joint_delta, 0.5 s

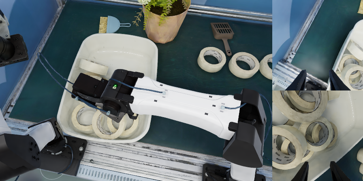R joints 80 114 104 -69 26 10, 145 98 170, 46 10 -88, 83 -39 39, 37. L joints 33 59 73 -75 2 3, 189 420 262, 43 23 -87, 49 -87 1, 42. Camera -117 -1 746, 47 9 -88, 19 -98 0

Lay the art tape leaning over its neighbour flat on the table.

R569512501527565567501 L500500500500500500501
